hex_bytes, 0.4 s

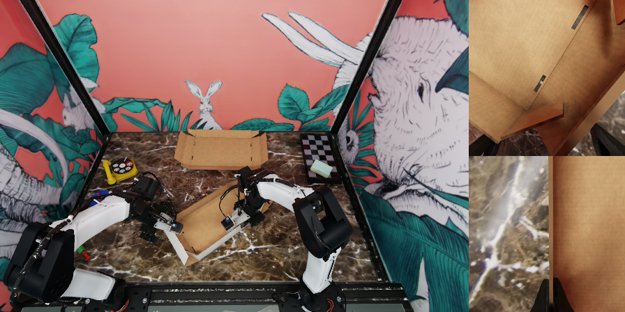R 34 830 360, -27 94 -18, -59 -1 80, 3. L -238 830 353, 34 94 7, -36 20 -91, 93. Camera 870, 0 77 64, 100 0 0

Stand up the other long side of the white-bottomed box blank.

800800800800800800FFF8007F87FF7FC806800056
